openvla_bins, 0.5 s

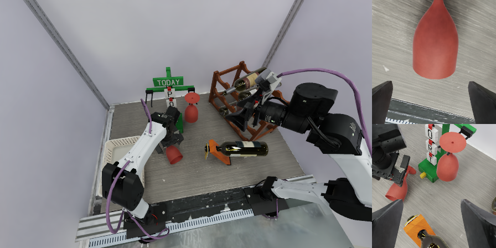R 166 -50 484, -74 -38 56, 64 -65 41, 69. L -85 116 734, -12 38 92, 84 -45 30, 88. Camera 824, -1 -54 -84

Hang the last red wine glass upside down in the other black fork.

128 128 128 128 128 128 203 127 136 142 124 129 125 254
